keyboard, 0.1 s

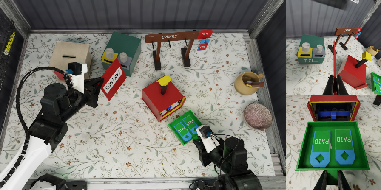R 220 846 176, -45 62 64, 83 1 56, 16. L -140 674 342, 56 29 78, 82 -33 -46, 4. Camera 928, 1 92 40, 100 -1 0

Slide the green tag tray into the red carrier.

R> a2 r1 w2 x16 L> x4
